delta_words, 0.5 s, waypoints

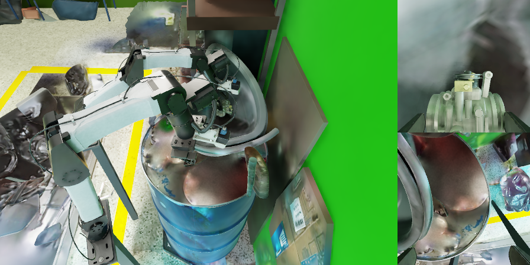R -10 568 414, 25 97 6, -24 12 -96, 91. L 110 734 785, 47 86 -20, -40 1 -92, 77. Camera 858, 0 77 64, 100 0 0

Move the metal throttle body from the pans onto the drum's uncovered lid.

R right 0 tipaway 0 open 1 L left 2 down 23 near 2 tipleft 2 close 11
